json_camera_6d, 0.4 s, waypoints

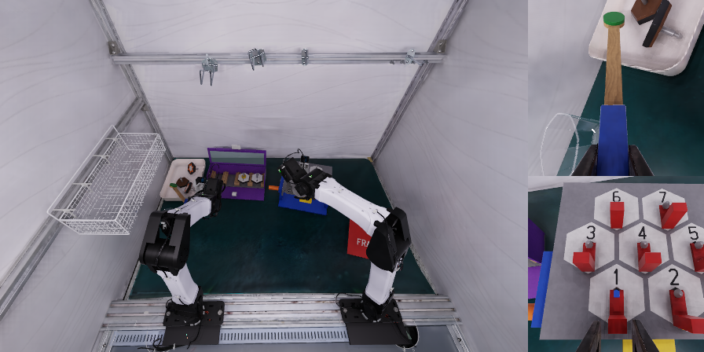R 147 40 869, 15 0 99, 97 17 -15, 25. L -320 126 929, -72 8 69, 70 11 71, 20. Camera 887, 0 -66 -75
{"right": {"position": [0.147, 0.040, 0.869], "rotation": [0.173, -0.985, -0.026, 0.973, 0.175, -0.148], "gripper": 0.025}, "left": {"position": [-0.320, 0.126, 0.929], "rotation": [0.019, -0.990, 0.141, 0.696, 0.114, 0.709], "gripper": 0.020}}

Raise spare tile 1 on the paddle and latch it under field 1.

{"right": {"position": [0.147, 0.040, 0.870], "rotation": [0.173, -0.984, -0.030, 0.972, 0.175, -0.155], "gripper": 0.025}, "left": {"position": [-0.320, 0.131, 0.927], "rotation": [0.043, -0.979, 0.197, 0.691, 0.172, 0.702], "gripper": 0.009}}
